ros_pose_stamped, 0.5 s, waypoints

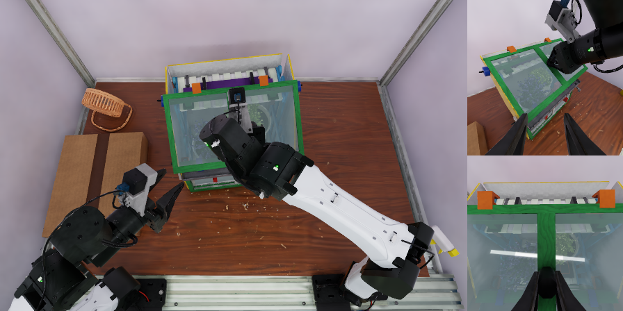R 346 3 318, 82 10 -56, 11 -99 0, 20. L 206 140 341, 76 -61 -22, -62 -78 0, 45. Camera 9 11 875, 42 0 -91, -2 -100 -1
right_pose: {position: {x: 0.3455, y: 0.0028, z: 0.3177}, orientation: {x: -0.882, y: -0.050, z: -0.467, w: 0.028}}
right_gripper: {position: 0.0199}
left_pose: {position: {x: 0.2060, y: 0.1395, z: 0.3412}, orientation: {x: 0.737, y: -0.257, z: 0.590, w: 0.206}}
left_gripper: {position: 0.0455}

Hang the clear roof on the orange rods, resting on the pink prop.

right_pose: {position: {x: 0.3475, y: 0.0027, z: 0.3097}, orientation: {x: -0.882, y: -0.039, z: -0.468, w: 0.029}}
right_gripper: {position: 0.0000}
left_pose: {position: {x: 0.2062, y: 0.1389, z: 0.3420}, orientation: {x: 0.736, y: -0.259, z: 0.591, w: 0.204}}
left_gripper: {position: 0.0459}
